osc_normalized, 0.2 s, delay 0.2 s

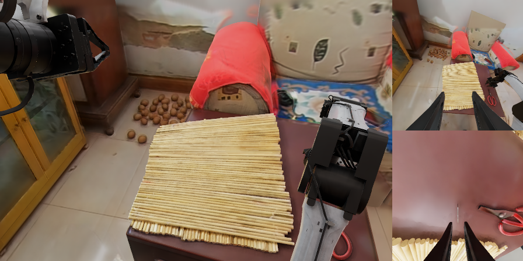R 445 -326 38, -2 0 -100, -95 -33 1, 23. L 258 142 462, 89 -14 -44, -2 -96 26, 50. Camera -97 -87 631, 76 14 -63, 18 -98 0

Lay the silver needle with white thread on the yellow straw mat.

[-0.002, 0.000, -0.036, 0.001, 0.004, 0.006, 0.54, 0.000, 0.000, 0.000, 0.000, 0.000, 0.000, -0.05]
